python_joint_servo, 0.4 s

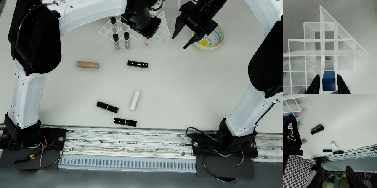R joints 16 102 96 -90 -28 51, 268 -146 185, -22 41 -89, -62 -76 -20, 40. L joints -45 126 107 -50 -5 -11, 378 -50 82, 32 -21 -93, -55 -84 0, 30. Camera -118 -41 699, 38 1 -92, 4 -100 1
right.servo_j([0.272, 1.776, 1.673, -1.574, -0.491, 0.887])
right.gripper.move(0.040)
left.servo_j([-0.783, 2.195, 1.876, -0.867, -0.084, -0.191])
left.gripper.move(0.030)

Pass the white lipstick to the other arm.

right.gripper.move(0.041)
left.servo_j([-0.785, 2.183, 1.888, -0.885, -0.086, -0.186])
